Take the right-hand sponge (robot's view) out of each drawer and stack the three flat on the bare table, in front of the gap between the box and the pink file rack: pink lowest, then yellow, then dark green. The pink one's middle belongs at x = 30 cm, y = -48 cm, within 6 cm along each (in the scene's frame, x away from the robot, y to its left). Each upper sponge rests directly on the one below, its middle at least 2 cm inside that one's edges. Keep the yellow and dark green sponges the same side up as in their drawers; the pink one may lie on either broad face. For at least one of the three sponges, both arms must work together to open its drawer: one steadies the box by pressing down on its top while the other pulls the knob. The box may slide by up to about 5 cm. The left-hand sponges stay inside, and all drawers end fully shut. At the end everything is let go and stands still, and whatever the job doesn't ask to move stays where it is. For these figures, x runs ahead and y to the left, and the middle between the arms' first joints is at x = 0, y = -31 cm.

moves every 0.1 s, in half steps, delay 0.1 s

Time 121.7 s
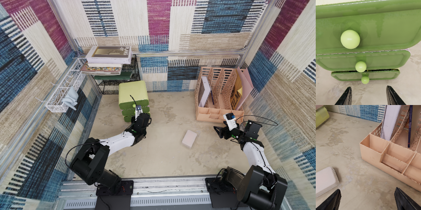C550 R594683360461548579589501545080 L464684378480544588598508519049

L487502497505502487500
L492492500507502486500
L492492500508500488500
L492492502508500488500
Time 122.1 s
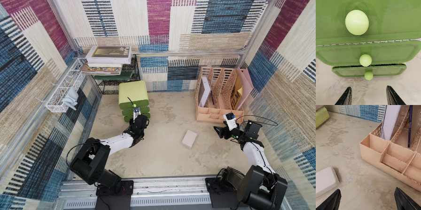C550 R594683360461548579589501545080 L462688377481546587598507518049

L492494500508500488500
L490498500506500490500
L489500498506500490500
L492496500506500490500
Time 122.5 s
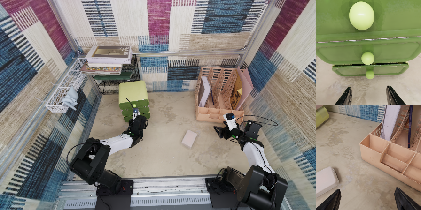C550 R594683360461548579589501545080 L461689377481546587598506518049

L494494501504500491500
L497490503505500493500
L498488502506500492500
L498488502506500492500
